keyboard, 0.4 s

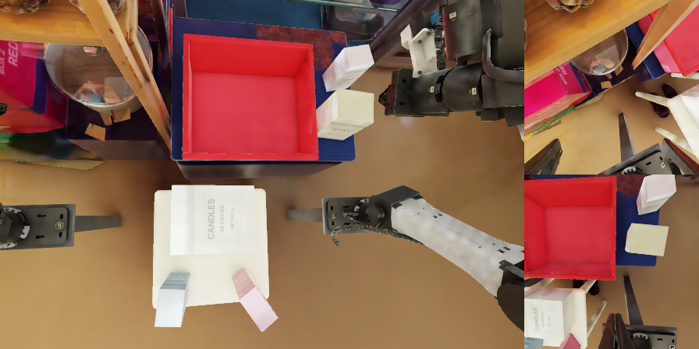R 301 435 204, -9 95 30, 100 7 5, 2. L -331 432 166, 16 90 41, 89 5 -45, 93. Camera 1257, 18 97 14, 98 -18 0

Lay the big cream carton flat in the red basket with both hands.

R> a57 f57 s49 k5 q1 j3 x1 L> d61 f55 s44 e15
